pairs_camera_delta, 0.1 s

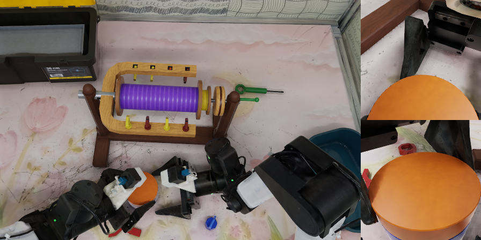R -50 173 825, -95 24 20, -13 -88 45, 88. L -95 161 792, 67 -22 71, 58 75 -32, 78. Camera 843, 4 -43 -90

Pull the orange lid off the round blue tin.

R: position x=-17 y=-6 z=-2 rotation rx=+1.0 ry=-0.7 rz=+1.0 | L: position x=-1 y=+2 z=+2 rotation rx=-0.8 ry=-0.7 rz=+0.6 grip=-41
